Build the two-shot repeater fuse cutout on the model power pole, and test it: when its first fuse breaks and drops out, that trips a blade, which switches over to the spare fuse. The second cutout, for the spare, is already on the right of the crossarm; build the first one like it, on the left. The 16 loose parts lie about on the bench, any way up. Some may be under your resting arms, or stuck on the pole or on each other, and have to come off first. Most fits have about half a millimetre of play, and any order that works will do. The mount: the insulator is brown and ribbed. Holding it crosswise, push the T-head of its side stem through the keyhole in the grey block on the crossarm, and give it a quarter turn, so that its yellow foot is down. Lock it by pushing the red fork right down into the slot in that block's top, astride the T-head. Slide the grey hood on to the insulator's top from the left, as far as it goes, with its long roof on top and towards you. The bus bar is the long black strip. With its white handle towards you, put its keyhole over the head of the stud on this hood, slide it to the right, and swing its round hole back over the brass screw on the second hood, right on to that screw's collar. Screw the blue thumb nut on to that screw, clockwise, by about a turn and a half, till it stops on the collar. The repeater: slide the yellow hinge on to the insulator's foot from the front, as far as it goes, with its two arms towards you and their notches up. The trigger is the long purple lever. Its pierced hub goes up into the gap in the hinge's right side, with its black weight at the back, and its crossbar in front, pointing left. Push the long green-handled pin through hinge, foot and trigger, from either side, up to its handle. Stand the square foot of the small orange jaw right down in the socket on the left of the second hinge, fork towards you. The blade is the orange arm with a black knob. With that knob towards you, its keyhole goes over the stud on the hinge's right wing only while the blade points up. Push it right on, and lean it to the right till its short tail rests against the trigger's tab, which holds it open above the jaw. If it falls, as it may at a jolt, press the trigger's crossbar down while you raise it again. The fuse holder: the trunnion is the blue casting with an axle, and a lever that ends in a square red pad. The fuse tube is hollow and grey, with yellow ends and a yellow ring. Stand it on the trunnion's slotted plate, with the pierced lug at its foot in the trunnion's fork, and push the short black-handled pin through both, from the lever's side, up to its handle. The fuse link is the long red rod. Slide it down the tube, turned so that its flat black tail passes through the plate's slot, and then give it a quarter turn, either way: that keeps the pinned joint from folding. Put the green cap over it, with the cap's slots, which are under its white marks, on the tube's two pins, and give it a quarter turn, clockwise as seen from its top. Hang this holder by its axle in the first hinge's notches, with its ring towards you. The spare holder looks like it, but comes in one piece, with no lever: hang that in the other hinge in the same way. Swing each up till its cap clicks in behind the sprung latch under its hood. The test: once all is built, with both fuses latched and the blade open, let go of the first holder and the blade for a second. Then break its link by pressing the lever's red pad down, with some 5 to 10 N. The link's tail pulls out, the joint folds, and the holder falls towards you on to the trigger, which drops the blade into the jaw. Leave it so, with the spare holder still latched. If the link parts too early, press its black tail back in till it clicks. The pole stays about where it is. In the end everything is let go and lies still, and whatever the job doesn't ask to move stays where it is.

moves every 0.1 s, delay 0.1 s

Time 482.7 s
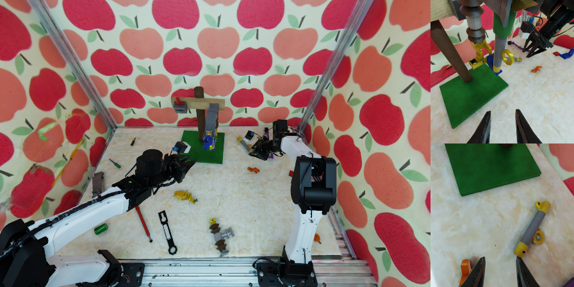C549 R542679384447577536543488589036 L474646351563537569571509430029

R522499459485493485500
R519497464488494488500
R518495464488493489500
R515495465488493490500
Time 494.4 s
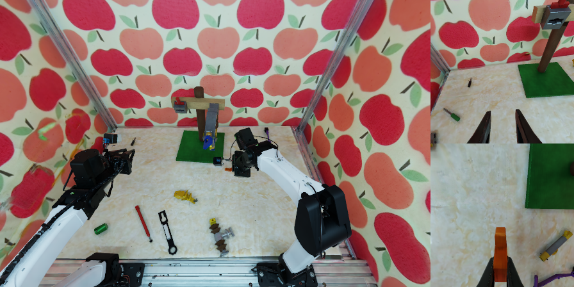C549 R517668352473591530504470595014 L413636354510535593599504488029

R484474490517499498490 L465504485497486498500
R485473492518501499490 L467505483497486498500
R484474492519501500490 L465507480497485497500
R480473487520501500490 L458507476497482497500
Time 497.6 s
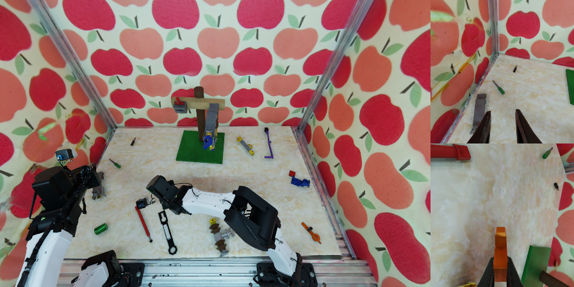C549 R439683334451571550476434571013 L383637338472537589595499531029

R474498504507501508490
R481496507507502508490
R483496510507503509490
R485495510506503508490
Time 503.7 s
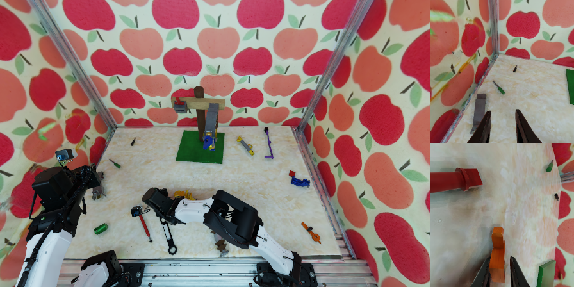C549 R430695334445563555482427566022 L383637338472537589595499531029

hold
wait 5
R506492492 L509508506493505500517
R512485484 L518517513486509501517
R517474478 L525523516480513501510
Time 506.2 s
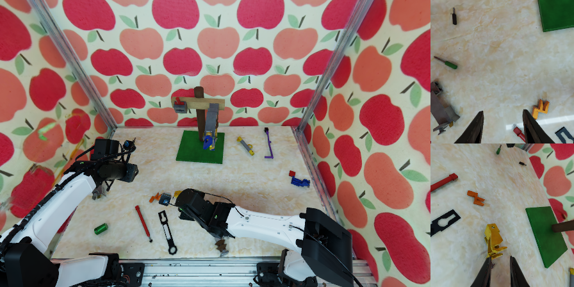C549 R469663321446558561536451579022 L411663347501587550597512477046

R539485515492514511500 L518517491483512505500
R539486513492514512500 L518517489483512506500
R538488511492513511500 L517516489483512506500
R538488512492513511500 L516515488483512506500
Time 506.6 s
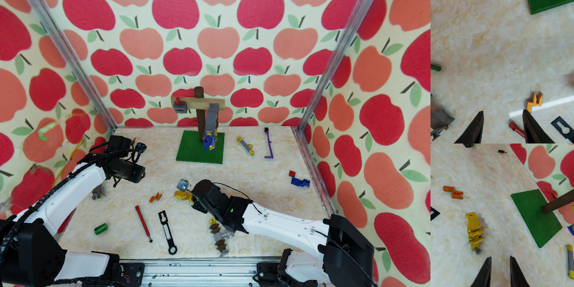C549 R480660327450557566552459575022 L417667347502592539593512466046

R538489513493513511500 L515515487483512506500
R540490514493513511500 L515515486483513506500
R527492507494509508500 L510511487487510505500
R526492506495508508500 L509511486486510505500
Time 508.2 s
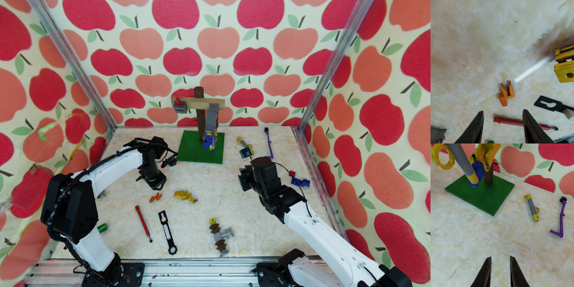C549 R527652345474555580592490537022 L434681340494600499572503431046

R517496495498504506500 L496510486491503503500
R517496495499505506500 L495510488493502503500
R515495495499504506500 L495513488493502503500
R511495495499503505500 L495513488493502503500
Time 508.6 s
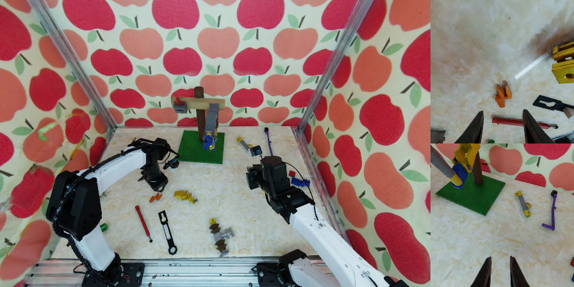C549 R533652345477554581595495531022 L434683339494600497571502430046

R509495496499502505500 L495512489493501503500
R508496496499502504500 L495511490493501502500
R507495496500502504500 L495511490493501502500
R507495496500502504500 L495512489493502502500
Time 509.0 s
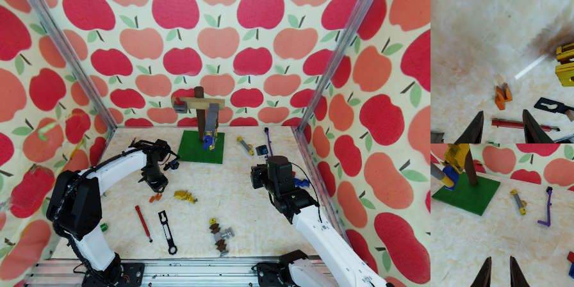C549 R536651345478555581596497528022 L434684339493600497571503429046

R506495496500502504500 L495512488493502503500
R504496496 L496510488493502503500
R501497496 L496508489493501502500
R499497496 L496507489493501502500
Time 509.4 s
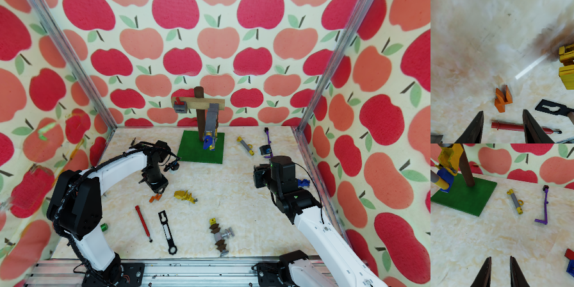C549 R538651345479554581597499525022 L434686339493600497571503429046

R499497496 L496507489493501502500
R499497496 L496507488493501503500
R499497496 L496507488493501503500
R499496496 L495507488493501503500
R499496496 L495506488493501503500
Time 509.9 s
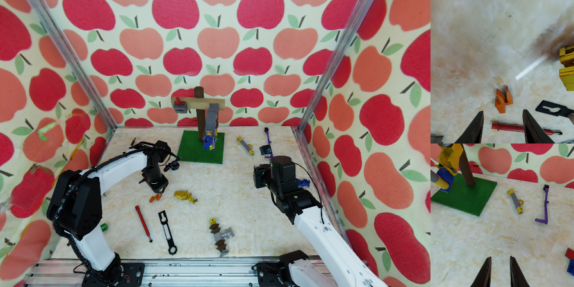C549 R538651345479555581597500525022 L434686339493600498571503429046

R499497497 L495506488493501502500
R499497497 L496506488492501502500
R499498498 L496506488493501502500
R499498498 L496506488493501502500
R499498498 L496506488493501502500
R499498498 L496506488492501502500
R499498498 L496505488492501502500
R499498498 L496505488493501502500
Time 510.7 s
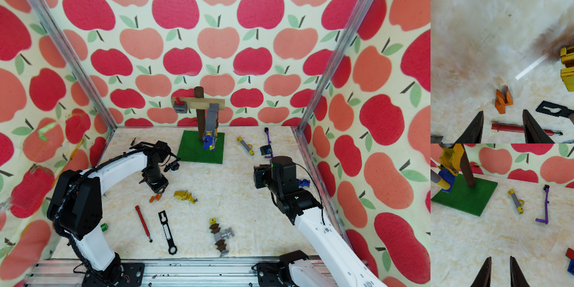C549 R538651344479554581597500525022 L434687339493600497570503429046

R499498498 L496503489494501502500
R499498498 L496503490494501502500
R500498498 L496503490494501502500
L497503490494501502500
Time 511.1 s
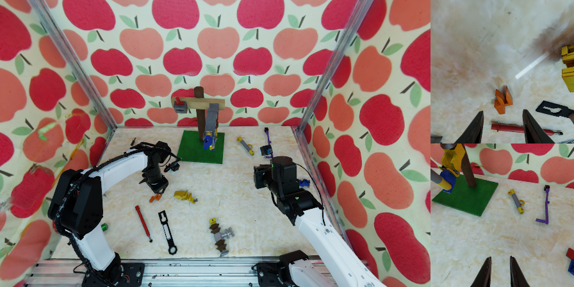C549 R538650344478554581597501526022 L434687339493600496570502429046

L497503490494501502500
L497503490494501502500
L496503490494501502500
L496503490494501502500
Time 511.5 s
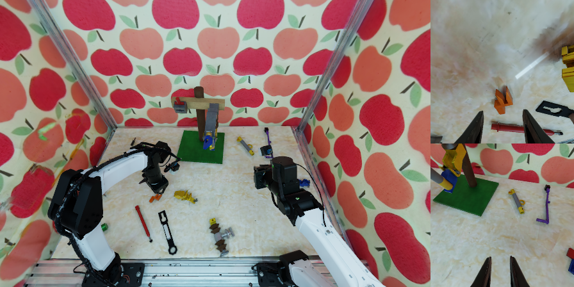C549 R538650344478554581597501526022 L434687338493600496570502429046

L497502491495501502500
L498501492495501501500
L498501493496501501500
L498501493496501501500
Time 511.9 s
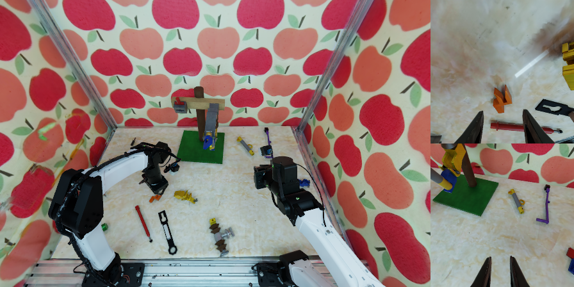C549 R538650344478554581597501526022 L433687338492600495570502429046

L498501493496501501500
L498501494496500501500
L498501494496500501500
L498501494496500501500
L498501494496500501500
L498501494496500501500
L499501495497500501500
L499500497
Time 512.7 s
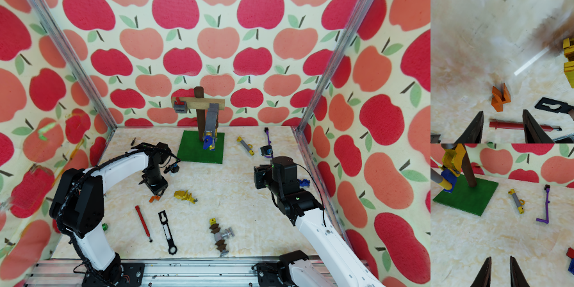C549 R538650344478554581597501526022 L433688336491599492570500429046

hold
hold
hold
L501499500
L503499499500501499500
L504499499
L504499499
L502499500
L502499500
L502499500
L502499500
L502499500
L502499500
L502499500
L502499500
L502499500
L502499500
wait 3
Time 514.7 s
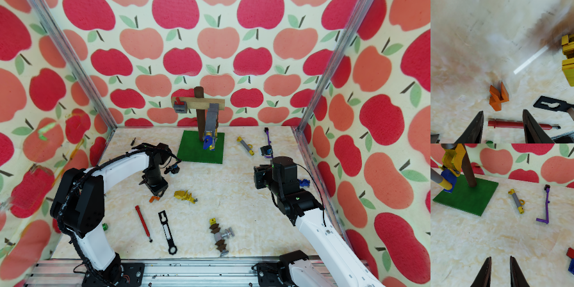C549 R538650344478554581597501526022 L433688336491599491570500428046

hold
L499495503500492500500
L498490506501484500500
L497487508500477500500
L496488507499473500500
L494492505498472500500
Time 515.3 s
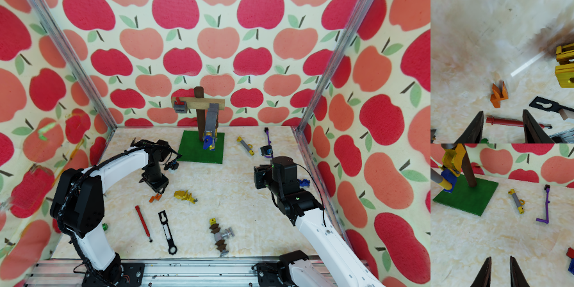C549 R538650344478554581597501526022 L434683339494600492579500439046

L494495503497473501500
L495504500497480501500
L496509498497487501500
L495513497498492501500
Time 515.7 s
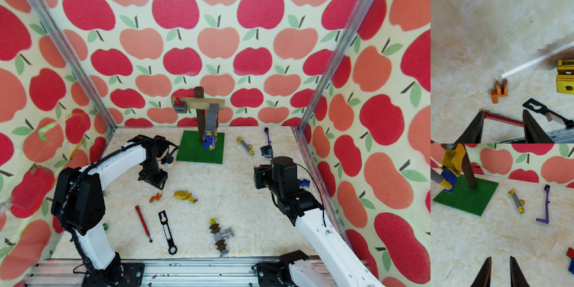C549 R538650344478554581597501526022 L434682340496599491589499455046

L495515497498495501500
L495517498498496501500
L496517500499496501500
L496517500500497501500
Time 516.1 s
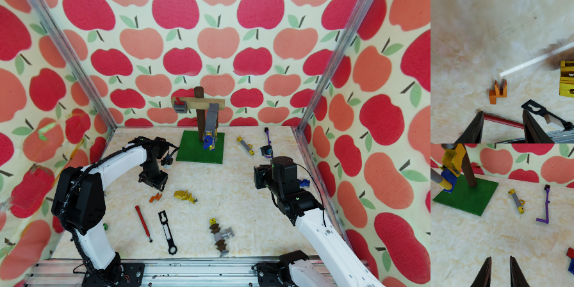C549 R538650344478554581597501526022 L433683339496599489590499456046

L495514500500497501500
L496511500500497501500
L496508502500497501500
L496508501500497501500
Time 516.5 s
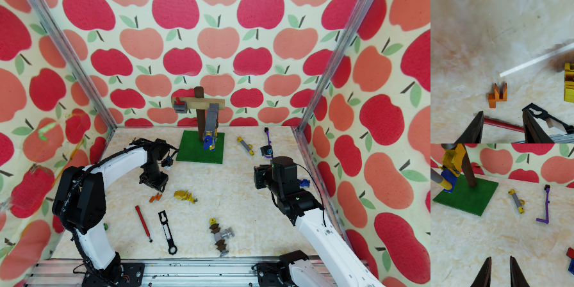C549 R538650344478554581597501526022 L433685338496599489590499456046

L496508500499497501500
L496508500499497501500
L495508500499497501500
L495508500499497501500
L496508500499497501500
L496508500499497501500
L496508500499497501500
L496508500499497501500
L496508500499497501500
L496507500
L497504500
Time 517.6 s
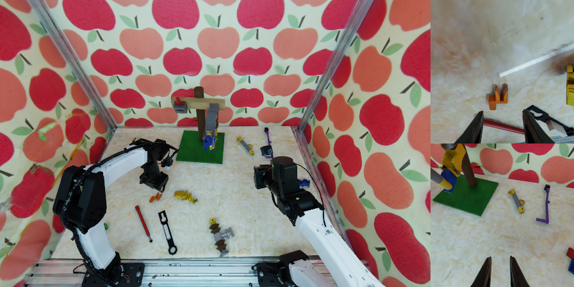C549 R538650344478554581597501526022 L433687339496599489591499458046

L498502500
hold
hold
hold
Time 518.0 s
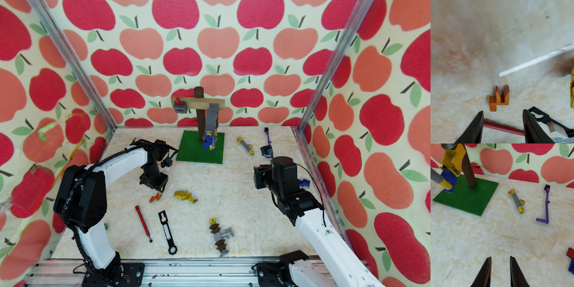C549 R538650344478554581597501526022 L432687339496599488591499459046

hold
L498507499
L497513499
L498518499501501501500
L500518501
L501515502
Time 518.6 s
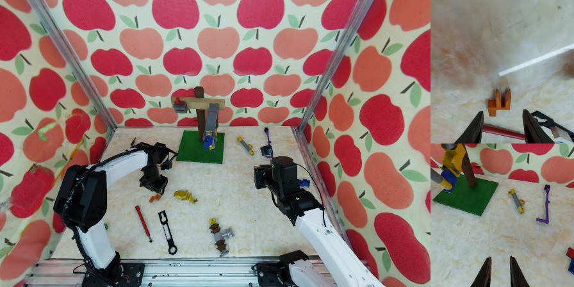C549 R538650344478554581597501526022 L432692337495599487591499459046

L502512503
L502510503
L501509502
L500509501
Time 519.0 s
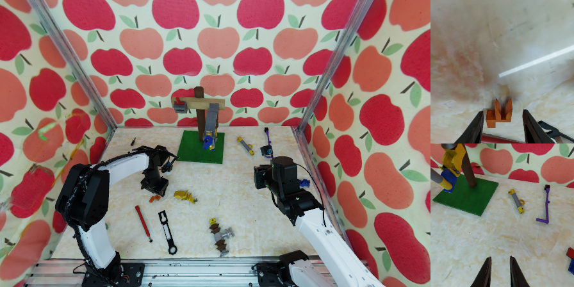C549 R538650344478554581597501526022 L432695337496599488591499459046

L499510501
L500509501
L500506501
L500503502
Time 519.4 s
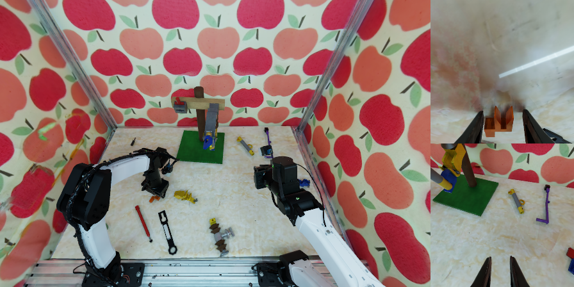C549 R538650344478554581597501526022 L432698337496599488591499459046

L500501502
hold
hold
hold
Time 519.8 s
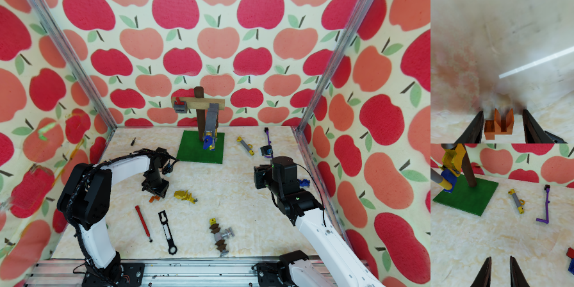C549 R538650344478554581597501526022 L432698337496599489591499459046

L500501500500501501460
L500501500500501501460
L500500500500501501474
L499500501500501501482
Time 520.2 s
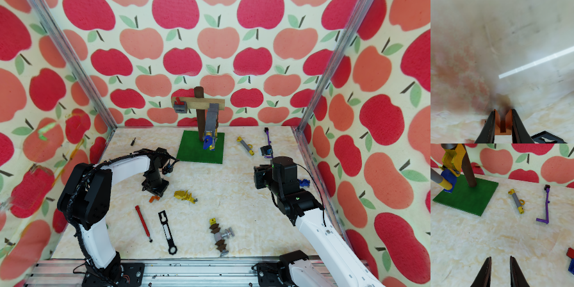C549 R538650344478554581597501526022 L432698337496599489591499459020

L499500500500501501482
L499500500500501501482
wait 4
R490503510504496494507 L500486500
R481505520508492488506 L501473500
R472508527511489484500 L502462502501501499490
R469508528513488482500 L505455505502501497490
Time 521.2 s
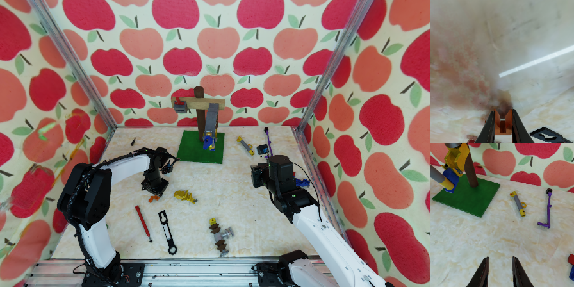C549 R533652348476553581594493532027 L432695338495599488591500459020

R469506526516489481500 L515463513505503489490
R469507524517490481500 L526471521507506483490
R479506517513494486500 L525481517506505484490
R478509514513494486500 L529483523508506480490
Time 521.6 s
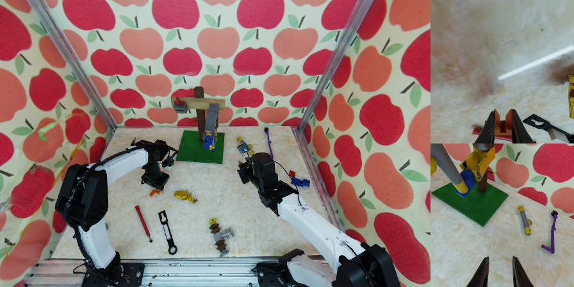C549 R523655355473547584587474542027 L436689342502600492589494456020

R475511513514494485500 L534484529510507477490
R479512508510495487500 L529485527509506480490
R476516506511494486500 L532484531510508479490
R475514505513494485500 L535484532511510477490
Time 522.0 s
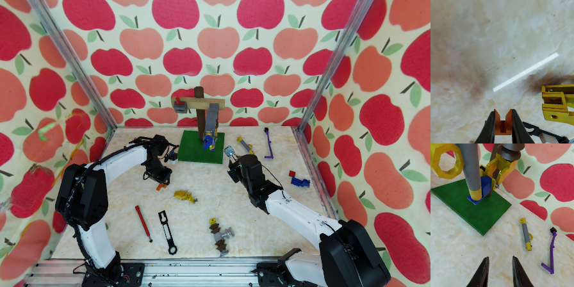C549 R515657359473541587580459544027 L442686348517598498585484450020

R465519507513494486500 L537481535513511476490
R462523508512495487500 L538478536514511475490
R472517507510498491500 L532478531513510478490
R474513509510499494500 L530477529512510479490
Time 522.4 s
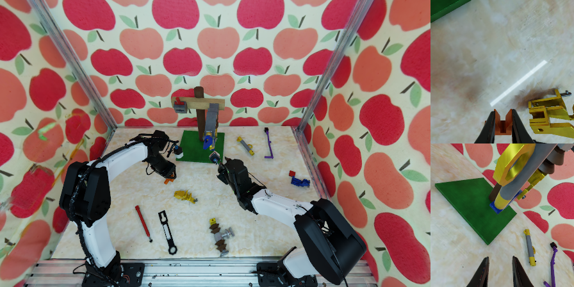C549 R503666361470537588569445547027 L450684356535594504577474441020

R471509511510500498500 L528477527512510480490
R467511513509501499500 L528475527513510480490
R477507508507501500500 L530471529515511478490
R490500504505502501500 L532466531517513476490
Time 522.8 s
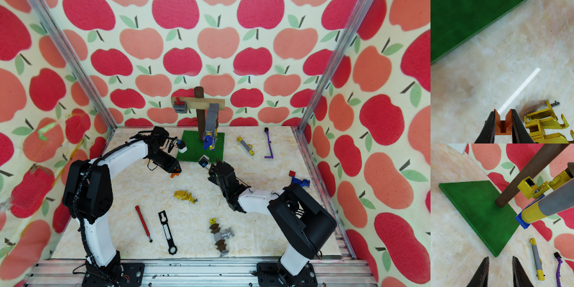C549 R494671364470533589566440545027 L456681361548588508568469434020

R499494502504502501500 L533462533519515475490
R500495501503502501500 L533459533521516475490
R500498500 L532457530522516475490
L530455528522517475490
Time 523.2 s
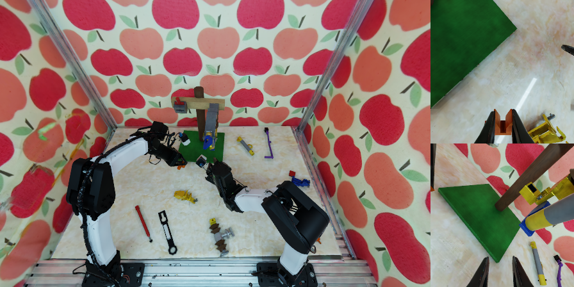C549 R494670365470530590568440543027 L463675370564576513554468422020

L528453525523517475490
L526451524524518475490
L523450521524518476490
L522449519525519476490
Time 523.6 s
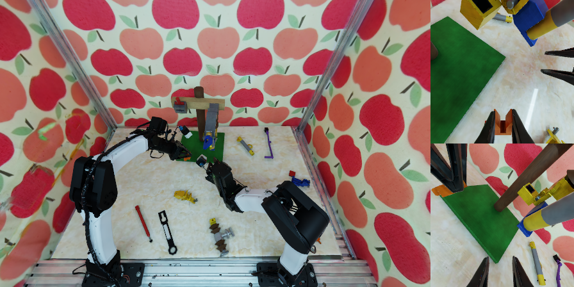C549 R494669365471529591568440541027 L469667376578561515538474411020

R499502498 L520448516526519477490
R499503498 L518448512526519477490
R500504498 L515448509526519478490
R500504499 L513448508527519478490
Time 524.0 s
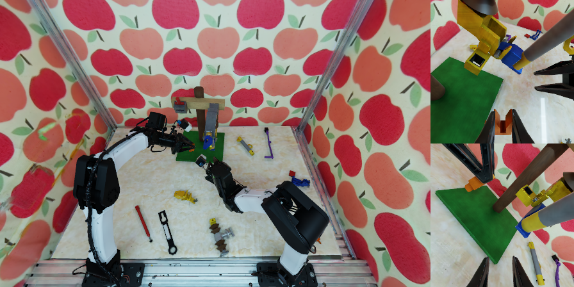C549 R494669365471528591569440540028 L473658380589544514522486403020

R500505499 L510449505527519479490
R500505498 L508450503528520479490
R500505498 L506451500528520480490
R500505498 L504452497528520481490
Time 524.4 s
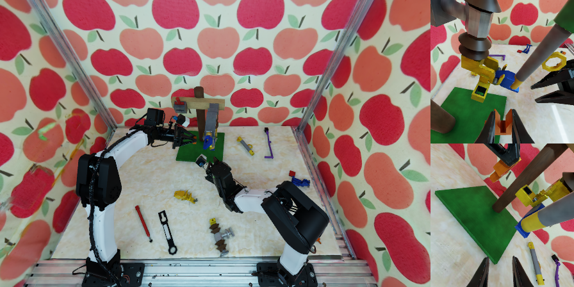C549 R494669365471528592569440540028 L475649383596528508507504400020

R500505498 L501454494528520481490
R500505499 L500456492527519482490
R500505499 L499464492522516485490
R501504499 L502475494516512489490
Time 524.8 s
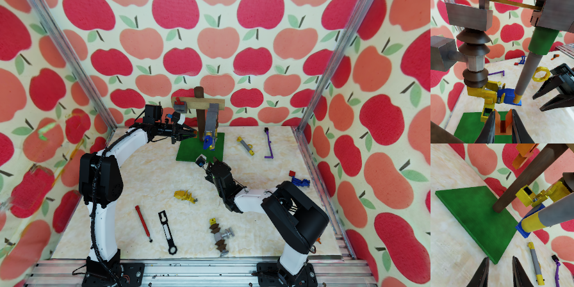C549 R493669365471528591569440540028 L476641383599516500497521402020

R501504499 L505483495512509492490
R501503499 L507488496509507494490
R501503499 L508490496507506495490
R501503499 L508493496505505496490
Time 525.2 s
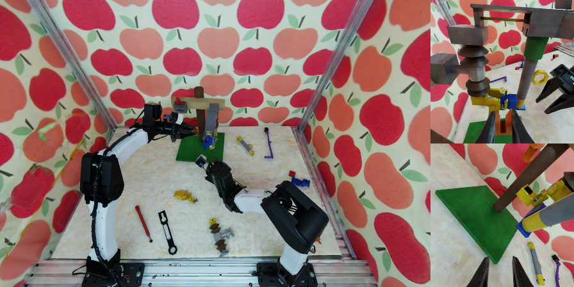C549 R493669365471528591569439540028 L476639384599511498494530405020

R501503499 L510496495503506497490
R501503499 L510498494502505497490
R501503499 L508497494502505497490
R501503499 L505493495503504497490
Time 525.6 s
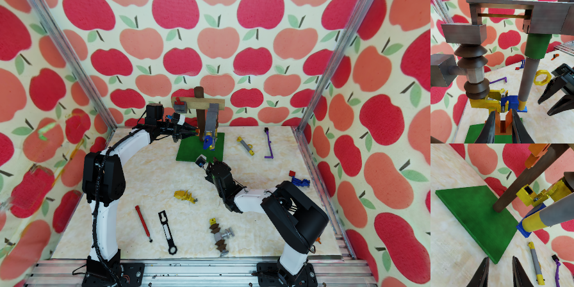C549 R493669365471528591568439540028 L478641384599511496493530405020

R501503499 L503491495503504497490
R501503499 L502492495503504497490
R501503499 L502492495503504497490
R501503499 L502492495503504497490
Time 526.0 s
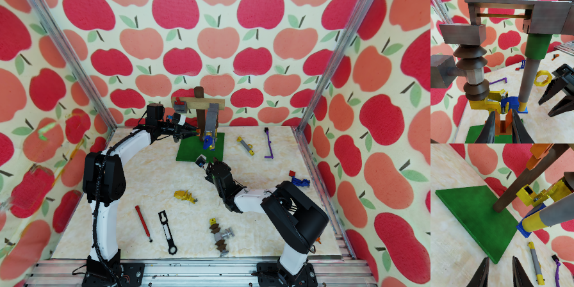C549 R493669365471528591568439541028 L478640384599510496493532405020

R500503499 L502493495502504497490
L502493494502504498490
L502494494502504498490
L502494494502504498490
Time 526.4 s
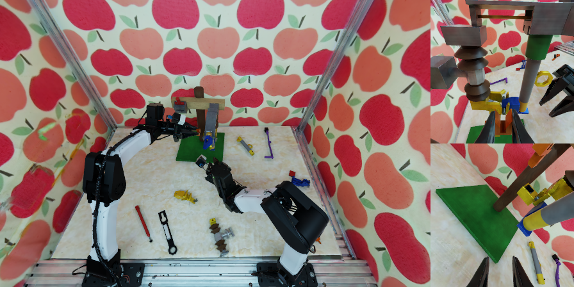C549 R494669365471529591568439541028 L478640384599510496493532405020

L502493494502504497490
L502493495502504497490
L502493495502504497490
L502492494503504498490
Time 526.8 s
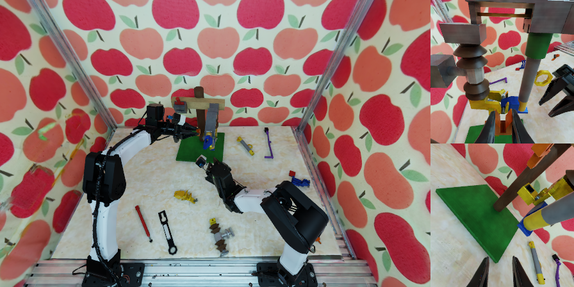C549 R494670365471529591568439541028 L478640384599510496493531405019

L502492494503504498490
L502492494503504498490
L502491495503504497490
L502491495503504497490
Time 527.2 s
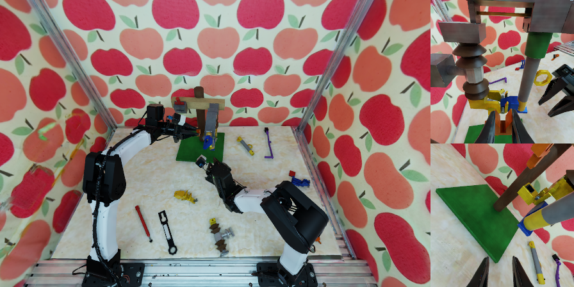C549 R494670365471529591568439541028 L478641384599510496493531405019

L502491495503504497490
L502491494503504498490
L502492494502504498490
L502492494503504498490
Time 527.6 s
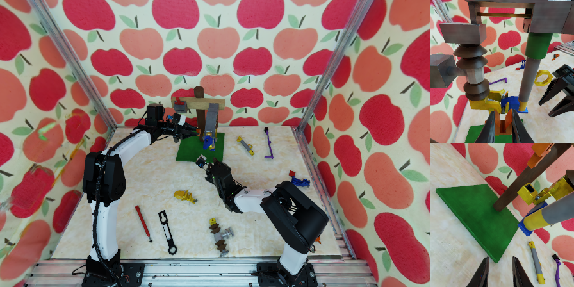C549 R494670365471529591568439541028 L478641384599510496493531405019

L502491495503504497490
L502490495503504497490
L503490495503504497490
L502491495503504497490
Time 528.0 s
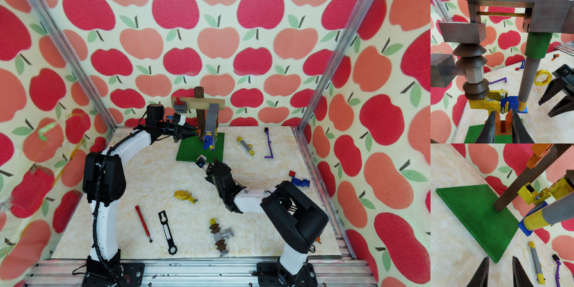C549 R494670365471529591568439541028 L478641384599510496493531405019

L502491495503504497490
L502492495503504498490
L502492494503504498490
L502492494503504498490
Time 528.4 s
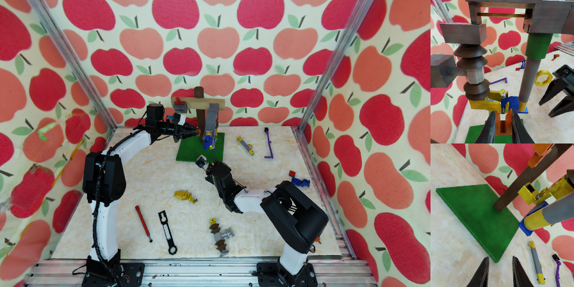C549 R494670364471529591568439541028 L478641384599510496493531405019

L502491495503504497490
L502490495503504497490
L502490495503504497490
L502491495503504497490
